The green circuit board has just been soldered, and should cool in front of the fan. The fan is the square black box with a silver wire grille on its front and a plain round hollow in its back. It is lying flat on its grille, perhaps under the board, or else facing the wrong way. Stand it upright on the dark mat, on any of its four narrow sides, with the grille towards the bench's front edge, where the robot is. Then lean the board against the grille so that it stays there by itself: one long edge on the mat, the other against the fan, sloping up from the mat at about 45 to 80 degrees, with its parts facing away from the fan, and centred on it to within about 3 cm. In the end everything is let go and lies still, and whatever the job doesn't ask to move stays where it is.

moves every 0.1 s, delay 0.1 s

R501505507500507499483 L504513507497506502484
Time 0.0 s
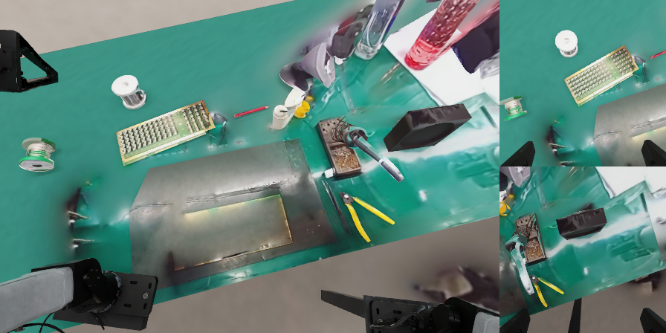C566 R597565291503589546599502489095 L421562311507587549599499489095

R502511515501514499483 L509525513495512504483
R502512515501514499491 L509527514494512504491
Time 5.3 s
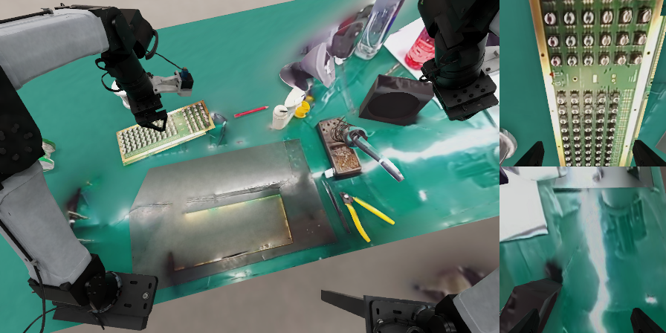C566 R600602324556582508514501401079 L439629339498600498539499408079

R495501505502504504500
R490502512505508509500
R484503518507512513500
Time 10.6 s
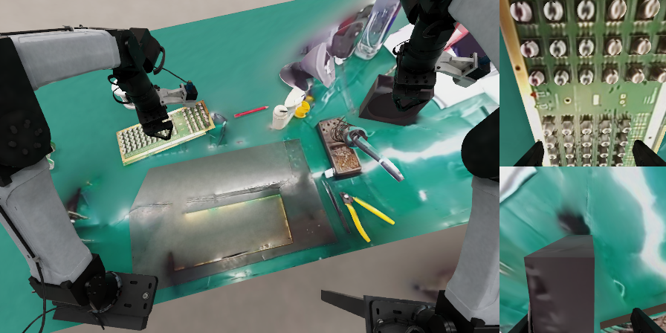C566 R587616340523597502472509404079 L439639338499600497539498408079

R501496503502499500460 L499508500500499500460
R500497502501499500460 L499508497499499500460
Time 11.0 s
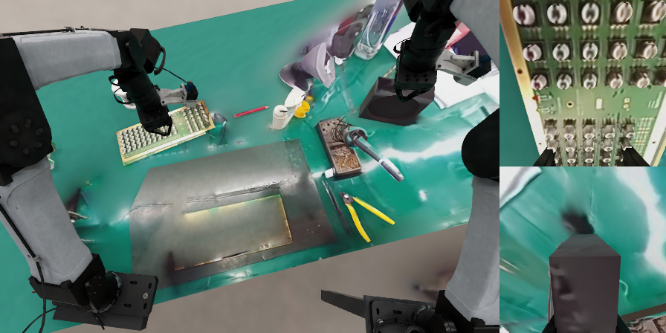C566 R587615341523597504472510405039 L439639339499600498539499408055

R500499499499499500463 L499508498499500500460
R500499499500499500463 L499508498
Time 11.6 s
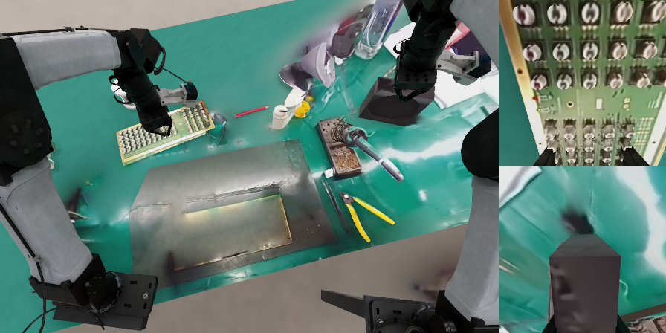C566 R587615341523597503472510405039 L439639338499600497539498408055

R503463500507496497490 L518468478512501503490
R503457500508491496490 L520465480516501504490
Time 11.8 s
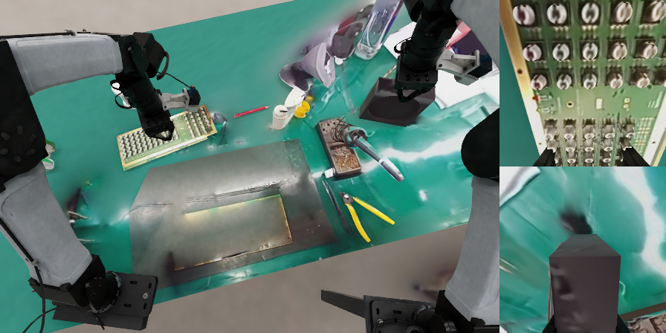C566 R587615341523597503473509404039 L442638333498600497537498407055

R503449499509486495490 L519467485520499504490
R503442498511483495490 L519471482520498504490
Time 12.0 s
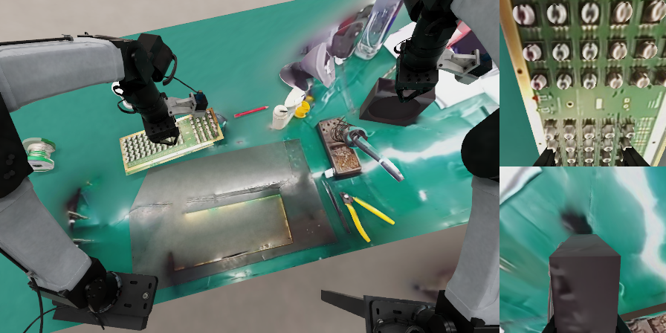C566 R587615341523597503476508403039 L447634328497600502534503406055

R504435497512481494490 L519473481521498505490
R504433498514480494490 L521474482522498505490
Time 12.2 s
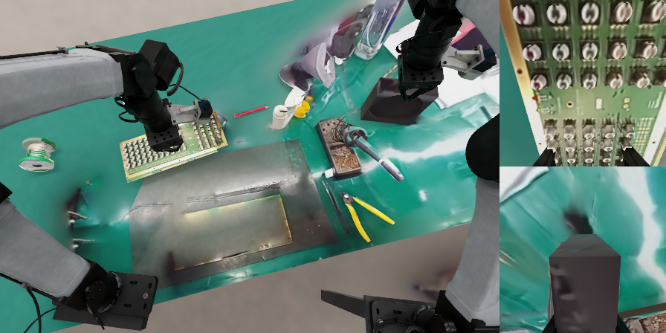C566 R587612339523597505484508402039 L451631322494600508533510406055

R503435500514480494490 L520475482523498504490
R502439499513480493490 L520476483523497504490
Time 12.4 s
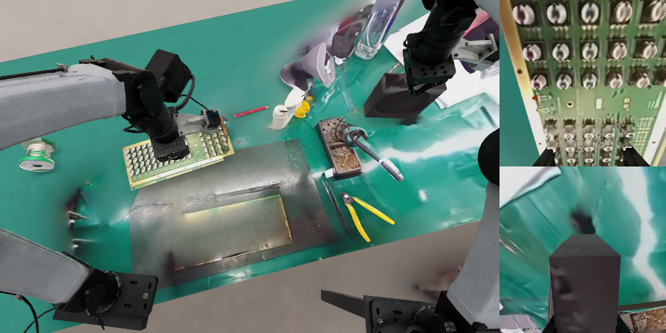C566 R587606339523597509493511401039 L455629316492599515530517406055

R501441500513480493490 L519477483523496504490
R500442498513480492490 L520478483523495503490
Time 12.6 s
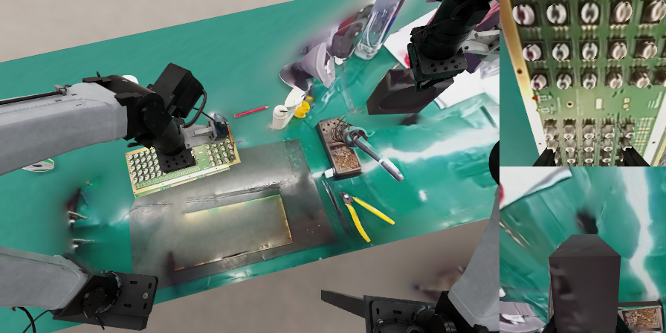C566 R587602338523597513502513401039 L459628310490597522528524407055

R498441497514480492490 L519479482523495503490
R496440498515480492490 L518479482524494503490
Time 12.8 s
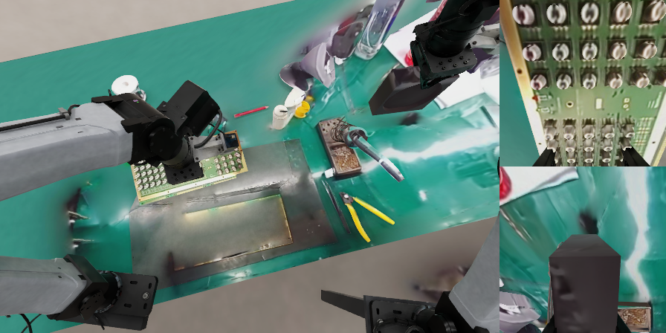C566 R587599337522596515511513401039 L464626305488595529525531408055

R495439500516480493490 L518479482524494502490
R494439501516480493490 L517479481524494502490
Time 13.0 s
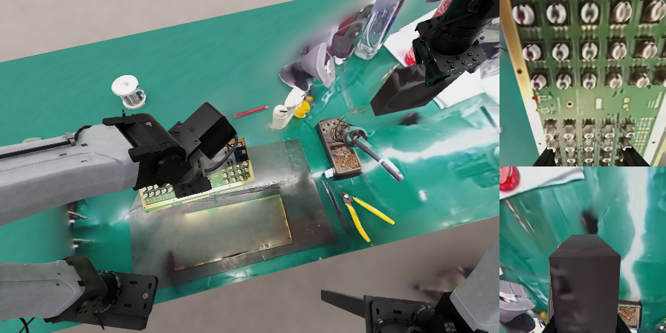C566 R586595335522596518520513403039 L468625299487592537522539411055

R493440500516480493490 L515479480524493502490
R491441499516480493490 L514479480524493502490
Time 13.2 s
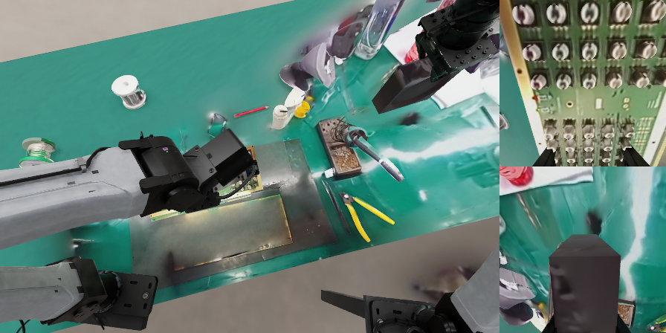C566 R585591334522595522529515406039 L473624294486589544520546413055

R489442497516479493490 L513480480524493503490
R488443497517479493490 L514481480524494503490
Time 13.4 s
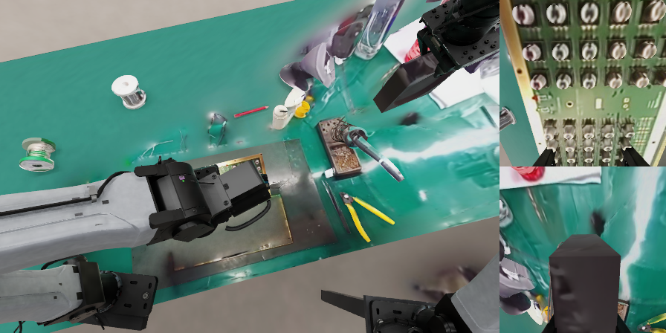C566 R584587333521595525538515409039 L477623288485585551518553417055

R487443497517480494490 L516480481524494503490
R485444498517480494490 L519477481525495502490
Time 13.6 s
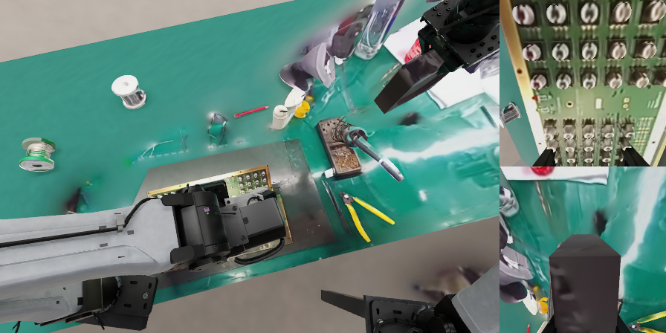C566 R582584332520594528548515413039 L480623282483581557515559421055

R483445499517480495490 L519476482525496501490
R482447498517480496490 L518477481525497502490
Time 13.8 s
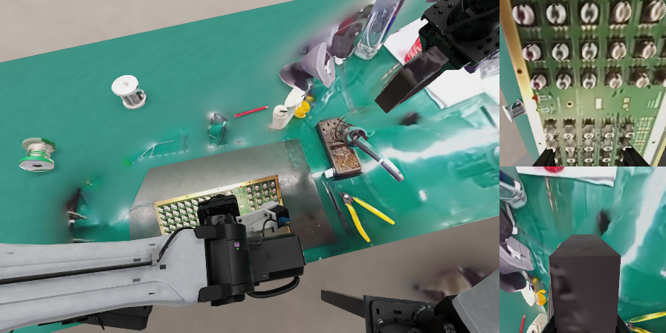C566 R580581331519593531556515418039 L485622276481576563514565425055

R481448496517480496490 L516477480525498502490
R480449495517480496490 L517477480525499503490
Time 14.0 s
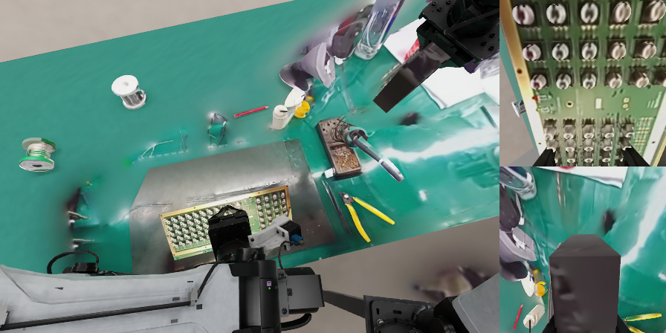C566 R577578329518593534563515424039 L489622271480570568513571431055

R479450496517480496490 L517476480524500503490
R474450495517477496490 L509476492520499502490
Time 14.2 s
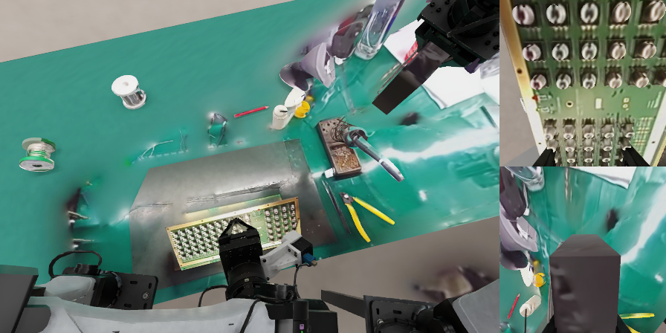C566 R574576328516592536571515431039 L493622265479564574511576436055

R471451493517475497490 L500476503516499501490
R467453491517473497490 L494476512512500501490
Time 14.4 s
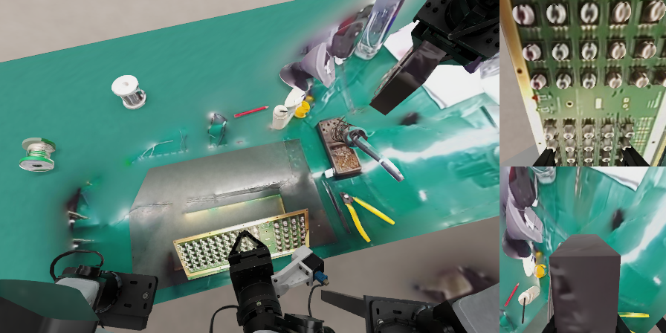C566 R571574326513592538578514439039 L496622261479560577511580441055

R464455490517471497490 L495477514511501502490
R463457492517471497490 L497479513509502502490
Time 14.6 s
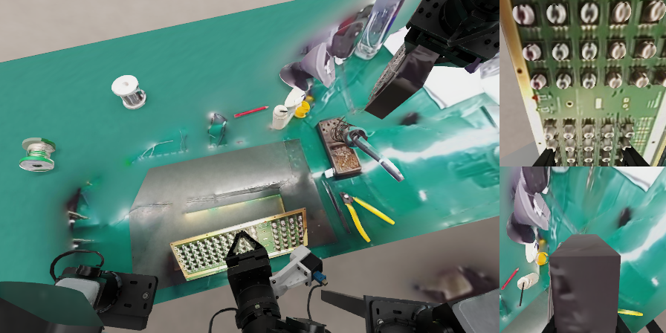C566 R566572323510591539586513450039 L495621261478559578512581443055

R462459494517471498490 L498480512509503502490
R462462496517471499490 L499481512508503501490
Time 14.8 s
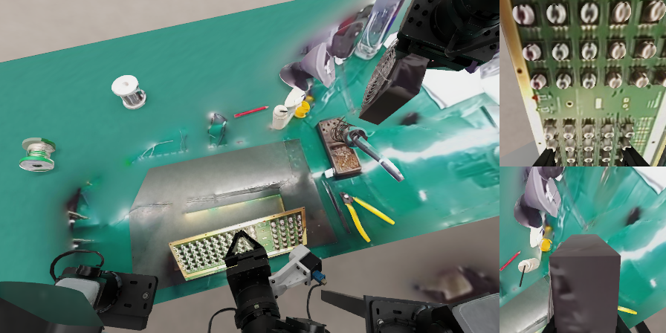C566 R560571320506591540592511463039 L495621261477558578512581443055

R461465496517471499490 L499481512508503501490
R461467496517471500490 L499481512508503501490
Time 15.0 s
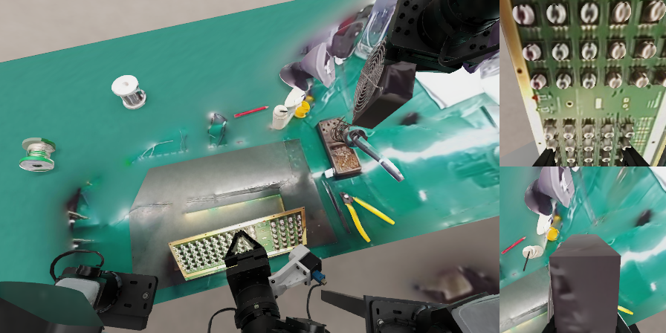C566 R555571318502592540597509477039 L495621261477558578512581443055

R460468497517471501490 L499482512508503501490
R460468497517471502490 L499482512508503501490
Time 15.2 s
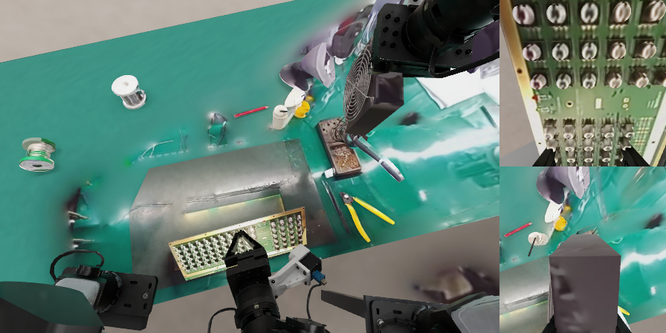C566 R549572316498592539599506491039 L495621261477558578512581443055

R459469498517471502490 L499482512508503501490
R459471498516471503490 L499481512508503501490
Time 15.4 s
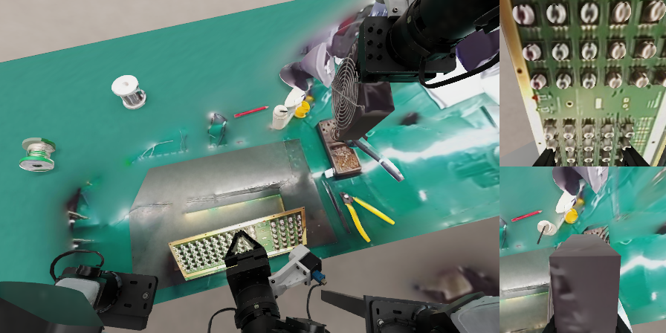C566 R544574314494593537600505505039 L495621261477558578512581443055

R458472498516471503490 L499481512508503501490
R458475498515471504490 L499483511508503501490
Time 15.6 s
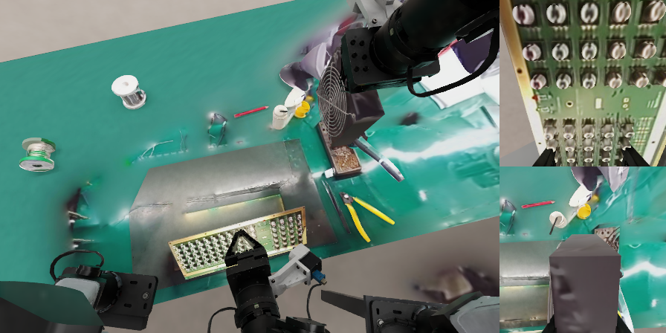C566 R539575312490593536598503519039 L495620261477557579512582444055

R458478499515471504490 L500484510507502501490
R457481499514471504490 L500484509507502501490
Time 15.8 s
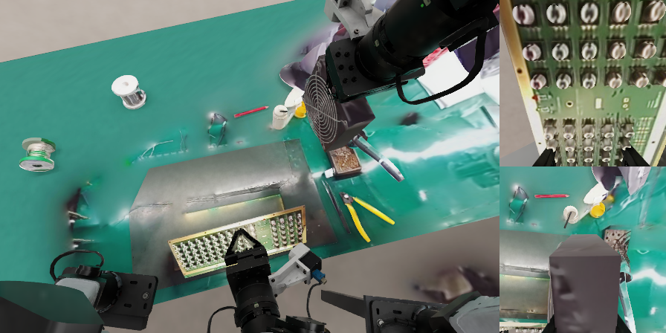C566 R534576310487593534595502532039 L495620262477556579511582445055

R457484500514470504490 L500485508506502501490
R456487501513470504490 L500485508506502500490
